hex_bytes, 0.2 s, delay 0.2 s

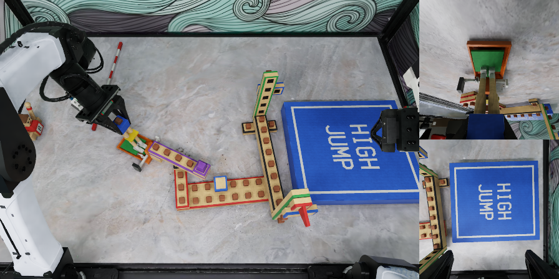R 337 462 247, 0 91 42, 100 0 -1, 82. L -214 612 350, 45 86 -24, 46 0 89, 30. Camera 717, 0 89 45, 100 0 0

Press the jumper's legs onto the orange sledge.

8008008008008008002018027FF804800800800CF6
